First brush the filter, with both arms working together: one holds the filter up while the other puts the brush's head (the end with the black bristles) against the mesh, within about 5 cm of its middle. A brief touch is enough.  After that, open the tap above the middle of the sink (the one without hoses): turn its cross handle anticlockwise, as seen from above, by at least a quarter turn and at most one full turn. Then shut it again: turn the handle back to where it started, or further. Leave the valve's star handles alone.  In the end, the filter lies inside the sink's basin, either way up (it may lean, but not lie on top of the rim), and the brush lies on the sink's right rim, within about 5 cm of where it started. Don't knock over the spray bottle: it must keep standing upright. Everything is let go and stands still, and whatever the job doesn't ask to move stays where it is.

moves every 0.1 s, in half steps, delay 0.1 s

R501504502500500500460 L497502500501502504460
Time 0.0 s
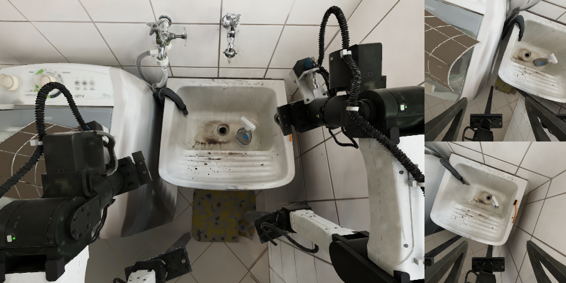C572 R552615306486589544595499532094 L446615270486590542595500532094

R504508502500502500460 L496502501500504510460
R506516505501502502461 L488504501500506523469
R512522509503504500481 L478502501502510536489
R517528512506504501491 L474502502502516546494
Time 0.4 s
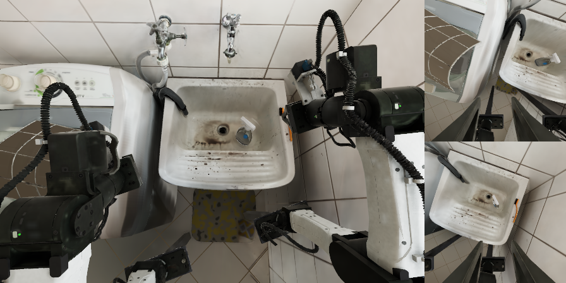C572 R552618307487590542595499532041 L446617270484590541595503531048

R522530516511506502500 L466498501506516554500
R526532518514506502500 L463488501508518557500
R526532521517506502500 L460484500509518558500
R525532526518506504500 L460482503509518561500
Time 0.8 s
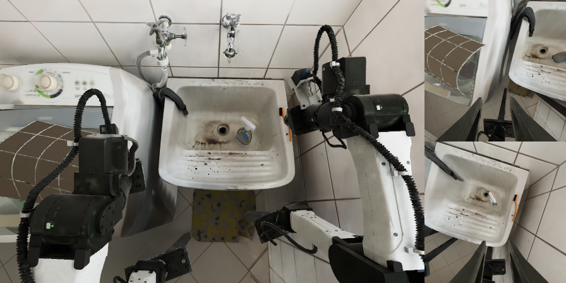C572 R557628308490591541597499526036 L443621271467585542594526521045

R523534527518506504500 L458482504509516561500
R523534530518504504500 L459480506509516561500
R520532530521504504500 L459478506510516560500
R520532533521504504500 L459474506510516560500
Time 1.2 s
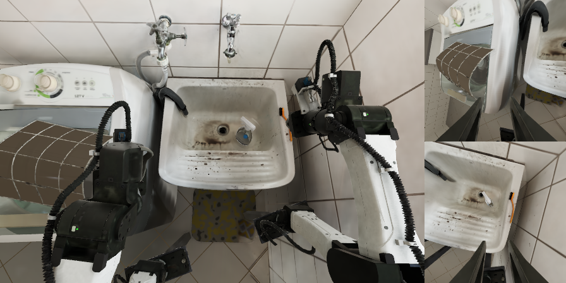C572 R563639310493590542598499520036 L439624271451574546586549512045

R517530532521504504500 L462474506510516560500
R519530535521504504500 L463472508512516562500
R519530535519504505500 L465472507510516563500
R521532534519504505500 L466468508510516560500
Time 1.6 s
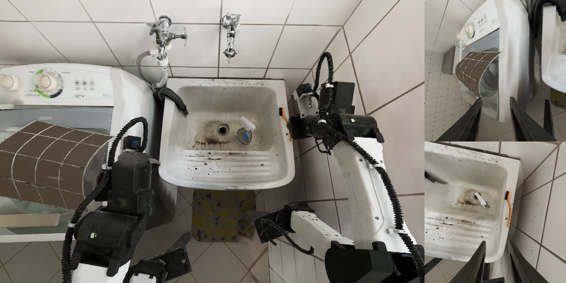C572 R567647313495589545599498515036 L435626271440562551574567505045

R521534537519504505500 L467464510510516560500
R521540537518502507500 L468462511512516559500
R519542538516502505500 L469464509513514560500
R520546540516502505500 L469462509513514560500
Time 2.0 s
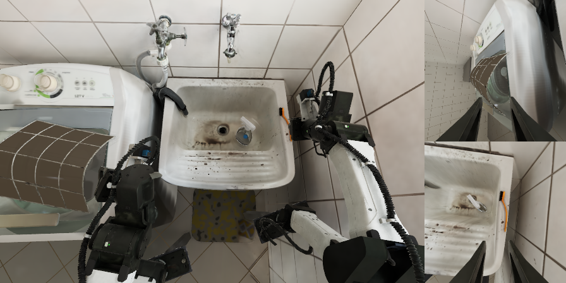C572 R572657315497587549600498509036 L431628272432543560552585497045

R519542538514502505500 L470458510512512556500
R513526533514500505500 L473450508515506544500
R510518533514500505500 L475448507515504539500
R506514528514500505500 L477452503515504536500
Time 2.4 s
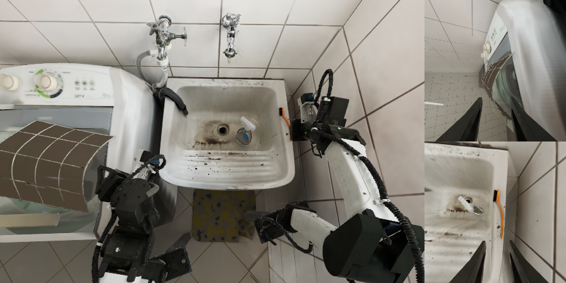C572 R575664318498586551600498506036 L428629273430529565533594493045

R507518525511500504500 L477460500514504535500
R505516519508498504500 L482462499513504528500
R502512519508498504500 L486460501514506525500
R502510516508498504500 L488460501514508525500
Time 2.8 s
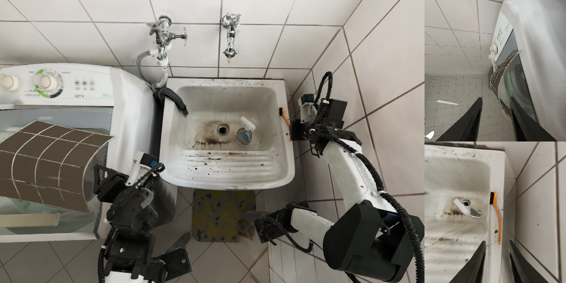C572 R577668320499585553600498504036 L426628273428518567519598493045

R502510516506498505500 L488466501512508526500
R501512514506498505500 L491468502511508524500
R501510514506498505500 L492466503513508523500
R498510511506498505500 L494466502513508520500
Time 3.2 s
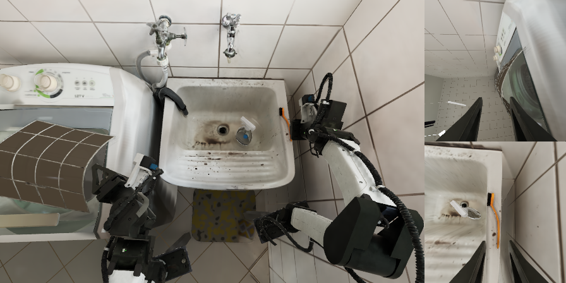C572 R578670321500584554600498503036 L424628273429510570508599493045

R497504512505498506500 L496468501512506516500
R496500511505498506500 L498468501511504512500
R494498509505496506500 L500470500510504507500
R494496509505496506500 L499476498508502504500
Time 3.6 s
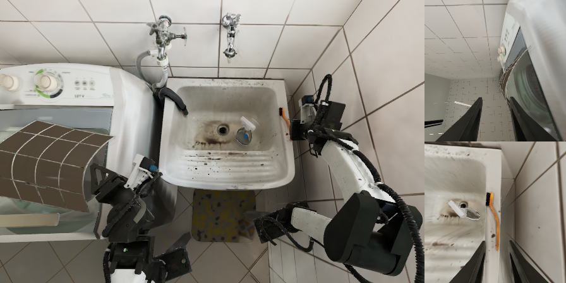C572 R579671321501584554600498503036 L423627274430505572501600495045

R493496508505496506500 L498480497507502502500
R493498508504496505500 L498484497507500502500
R493498508504498505500 L498486497506500501500
R495500504 L499492498
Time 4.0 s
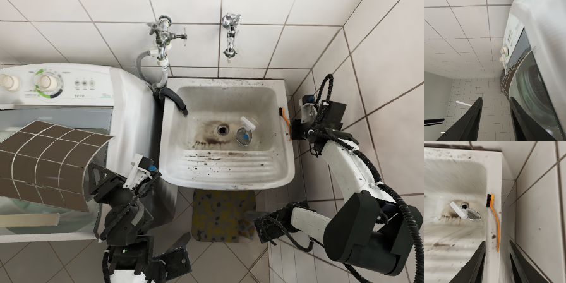C572 R579671322499583555600499503036 L423625274431502572500600497045

hold
hold
hold
hold
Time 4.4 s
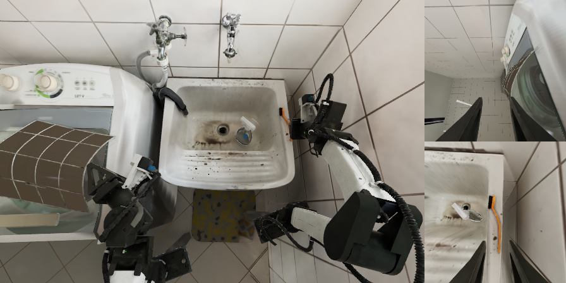C572 R578671322497583556600500504036 L423624273431501572500600499045

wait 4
R502510503 L494512505
R505524506 L486524508
R510548510 L472544516
R512562516500498500500 L468560524
R509544516 L477544523
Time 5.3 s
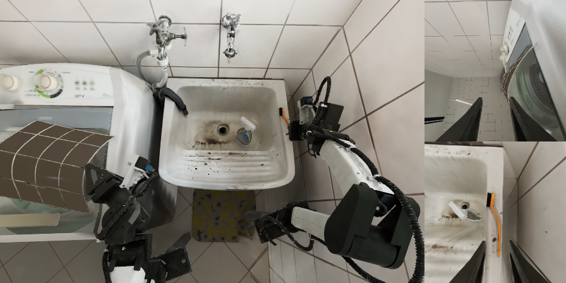C572 R579676322497584555600501503036 L419629274429502571500600497045

R507528520506496498500 L476518521506504501500
R503514520509496496500 L473494521511504502500
R502514516508496497500 L473494518508504501500
R500516510 L479496519507506502500
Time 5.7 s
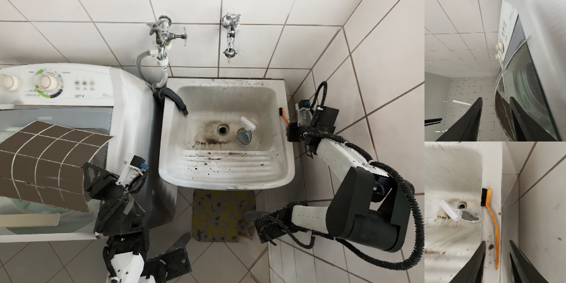C572 R580682324497584555600501503036 L413634276428504570501600496045

R499514508 L482490519507506502500
R499510508 L482492519506504501500
R499512506 L483490518506504501500
R499510506 L486486518506504501500
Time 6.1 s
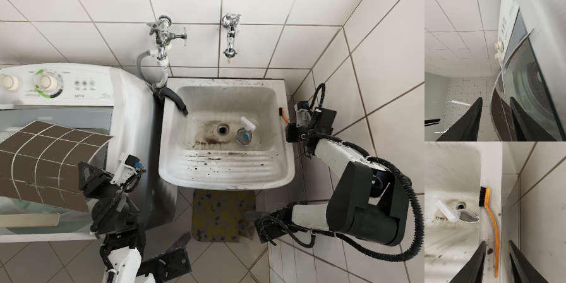C572 R580685324498583556600501503036 L409636277429504570501600496045

R498510504 L486482518507504502500
R498510504 L486480518507504502500
R498512504 L485480519507502502500
R498508504 L489478518507502502500
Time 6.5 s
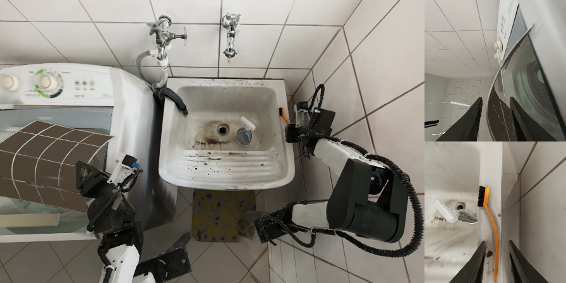C572 R580686325498583556600501503036 L407636277429504571501600496045

R498506501 L495478516507502502500
L498478514507502502500
R497502500 L498480514507502502500
L497480512507502502500
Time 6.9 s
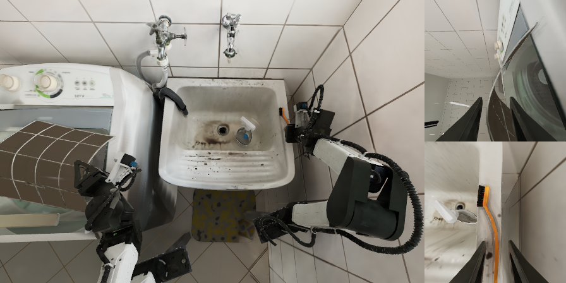C572 R580686325498583556600501503036 L406636278430504571501600496045

L497482512
L497484510
L499490506
L500496503
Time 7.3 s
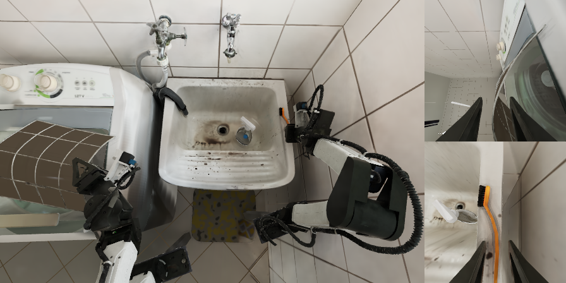C572 R580686325498583556600500504036 L406634279430501571500600499045

hold
hold
hold
hold
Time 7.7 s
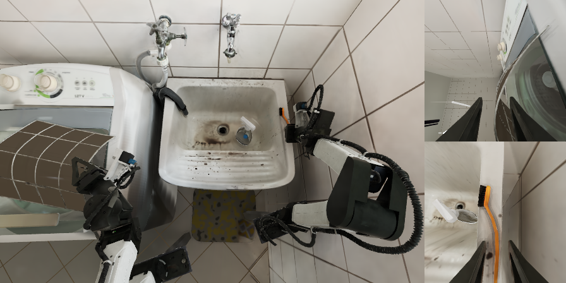C572 R580687325497583556600500504036 L406634280430501572500600499045

hold
R498502501500500500464 L500500500497500500460
R498500501500500500464 L500500500497500500460
R500500500500500500486 L500502500497500500477
R500500500498500501495 L502504499497500500493
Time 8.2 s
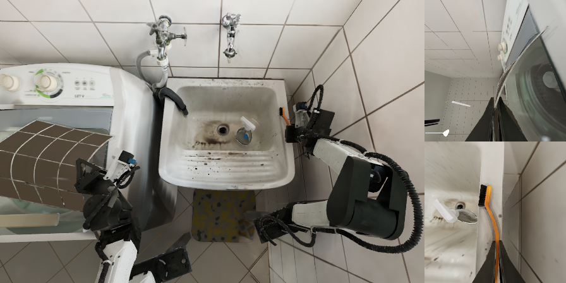C572 R580687325497583556600500504005 L406633280430500572500600500007

R500500500498500501495 L502504499497500500494
R500500500500500500495 L502504499497500500494
hold
L502504499
L502504499
L500504497
L500504497
L500504497
L502504499
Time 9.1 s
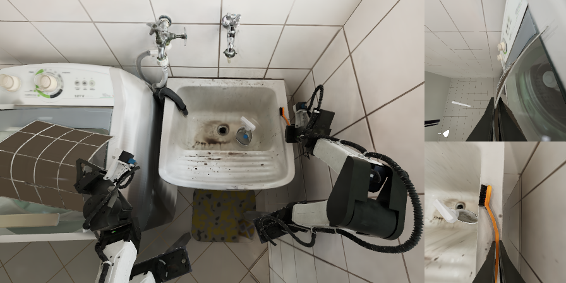C572 R580687325497583556600500504005 L406633280430501572500600499006

L500504500
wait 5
R499492498 L510482503500502497495
R499482498 L519462505501506494495
R492466496 L530438507500510490495
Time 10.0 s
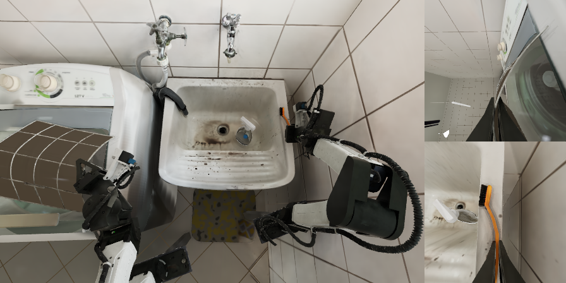C572 R580687325497583556600500504005 L406632279430503572501600497006

R488452494 L541420511503514488495
R486438491 L547410512504516485495
R490442500 L534444509503512488495
R482440499 L539456508501514484495
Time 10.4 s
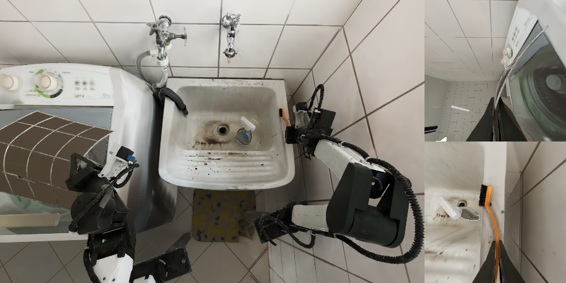C572 R579684323496584555600501505005 L411619281434504575503600498006

R473444491502502499495 L544456509498516481495
R465440487 L556430510501520479495
R478446491 L542430506508514484495
R482450489502506496495 L544436502507514482495
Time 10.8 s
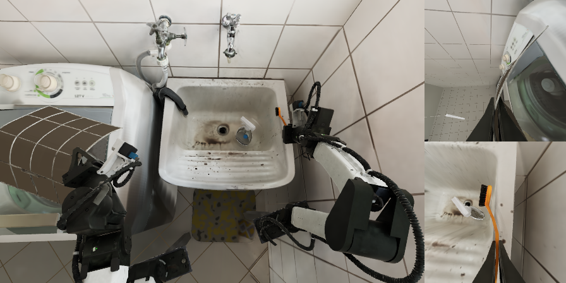C572 R572678321493583555600502509005 L418610282441510580510599495006

R476452485502506496495 L551448504501516479495
R467446483504506495495 L562432506502520476495
R479452489506506495495 L546440505507514480495
R479456486505508496495 L548446504503514478495
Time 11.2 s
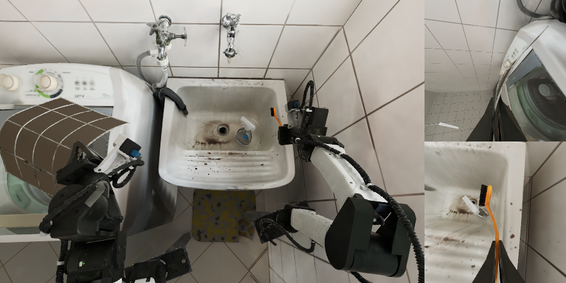C572 R567674319492583555599502511005 L424602283448515584517598492006

R477462480502510496495 L553456507498516474495
R463460475502508496495 L566440510498520471495
R458456471505508496495 L571436514500522467495
R459456469505508496495 L572446516495524464495
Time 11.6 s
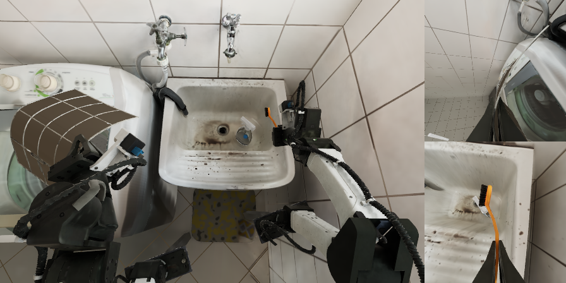C572 R559670316491583555599502514005 L433591283459521588527596489006

R467464470502510496495 L565464516493520465495
R462466466502510496495 L569468518489522463495
R455464464502512496495 L576470520488524461495
R469464473504512495495 L559476518492520466495
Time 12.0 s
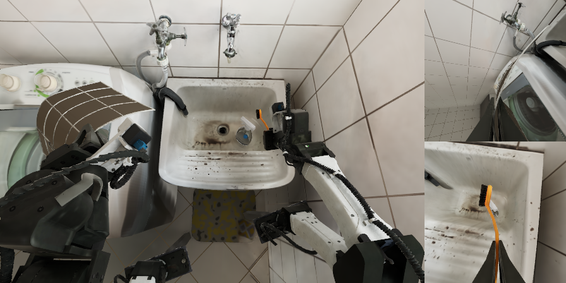C572 R550667312489583555599502516005 L442584285471529591537591483006

R468458474505514496495 L563480520491520464495
R465452477508514497495 L567482522488522461495
R474452485510512497495 L557482522493518468495
R466444485512512499495 L559486525491520464495
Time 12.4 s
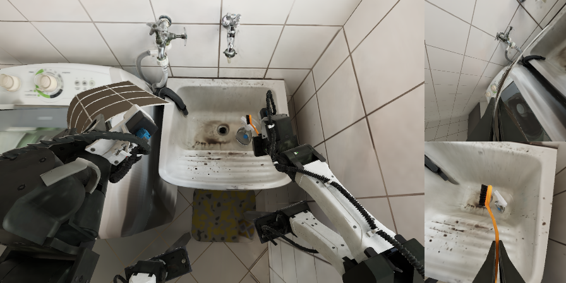C572 R541665307489584553598501519005 L450579287485538591548584474006

R464442485513514498495 L563492527487522460495
R473448491513514498495 L553488527492518466495
R466446488513514500495 L556496530491520464495
R466448485512516499495 L557502532487522462495
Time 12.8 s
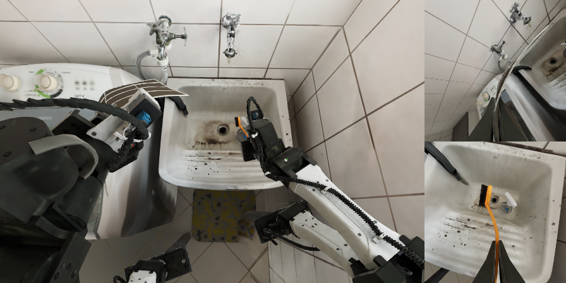C572 R532661303487583554598501521005 L457577290498544590557574464006

R476450491513514498495 L549496531490518467495
R466450491513512498495 L549502538488518464495
R464454489512516496495 L547512539483520461495
R475460494510514497495 L537506535487514467495
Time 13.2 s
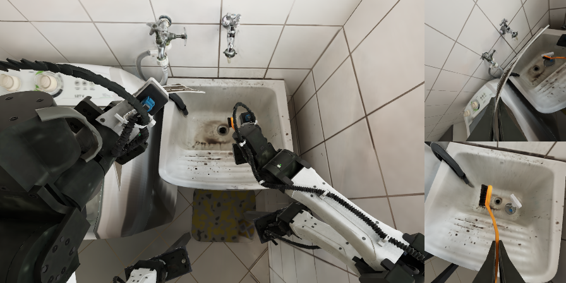C572 R524657300487581557598501521005 L464577294514550586562563453006

R467454493512514499495 L535516543485516464495
R465450494514514499495 L538524547483518461495
R474454499513514498495 L529514541487514467495
R466450498516512498495 L530526550483516465495
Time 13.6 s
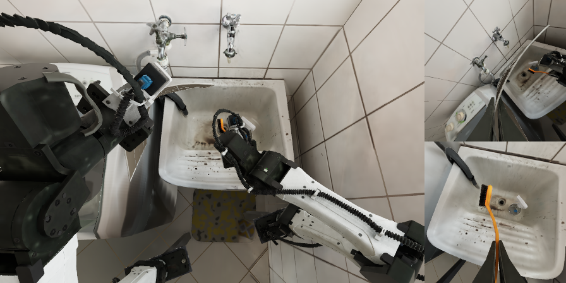C572 R514653297485580558597501523005 L468580299527554580567549444006

R466446501518514497495 L531532554481520462495
R475452504516514498495 L525522546487516467495
R471446505517512499495 L523538553482516466495
R473442508520514500495 L522544556481518465495
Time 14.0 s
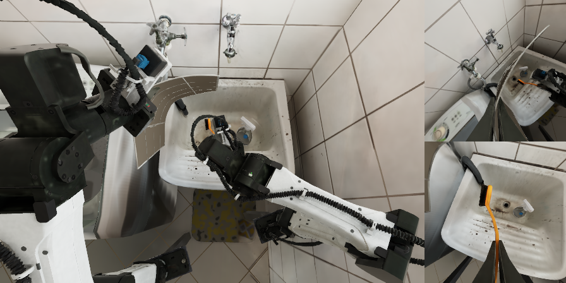C572 R505648295485578561597501523005 L471586306541557571568533434006

R477446510519512498495 L519536551483516468495
R480446510520510500495 L513546553481514469495
R494450515519512498495 L512542546484514472495
R493450518519512498495 L511534544487512472495
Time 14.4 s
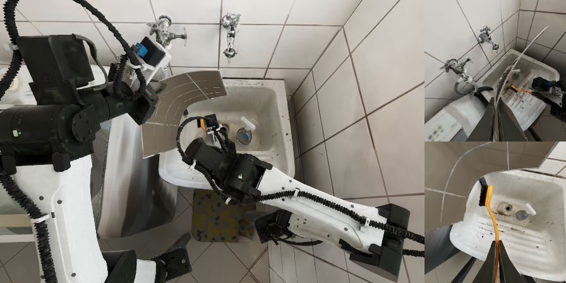C572 R499644295484575564597501524005 L472592313551558564567520428006

R492452516519512498495 L509532541486510475495
R499458516516512498495 L509528531489508478495
R504462512516510498495 L508524527490508480495
R510464513513510498495 L507522522491506482495
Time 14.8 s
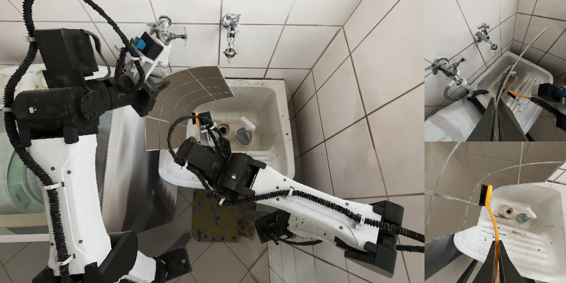C572 R496640296484573567597501523005 L473597318558557559565511425006

R508466511513510498495 L505522524491506484495
R507466512514510499495 L504524525491506484495
R507468512514510499495 L503522523492506486495
R508468511513510498495 L501524522492504486495
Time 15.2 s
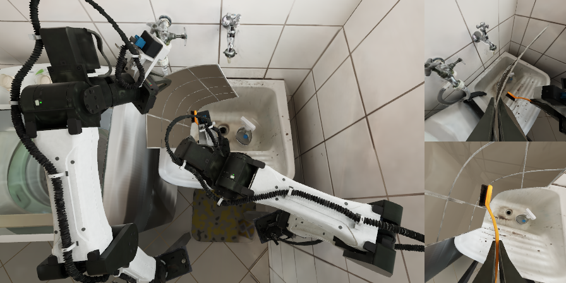C572 R495639297484572568597500523005 L473599320562556556564506423006

R507468512514510499495 L500522520492504486495
R507468510513510500495 L502516516493504488495
R510470510512508499495 L502514516494504489495
R510470510512508499495 L502512513494502492495
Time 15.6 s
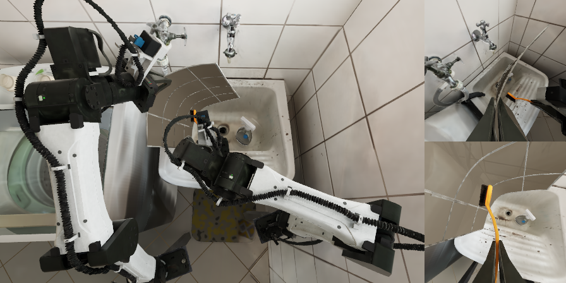C572 R494639297484571569597500523005 L473601321563555554563503423006

R510470510512508499495 L503512510494502492495
R510472510512508499495 L503512510494502492495
R509476508510508500495 L503514510494502492495
R509486506507506500495 L502514509495502494495
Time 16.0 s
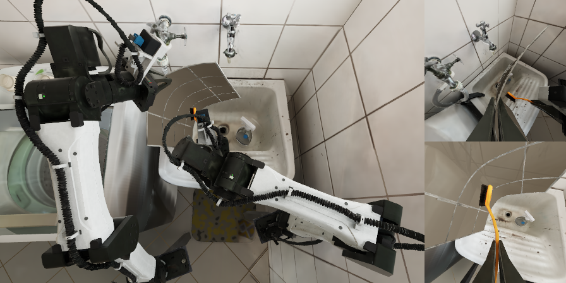C572 R494636298485569571598500521005 L473601322564555554563502422006

R510492503504504499495 L501508504496500495495
R506494501
R503496500
hold
